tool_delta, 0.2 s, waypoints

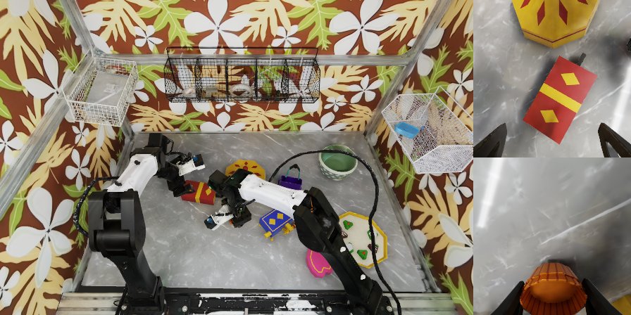R -2 858 400, -1 100 1, -50 -1 87, 55. L -174 772 512, 46 85 26, 32 11 -94, 92. Camera 888, 0 78 63, 100 0 0

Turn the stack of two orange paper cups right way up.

R497495507502498501495 L463492520469481537501
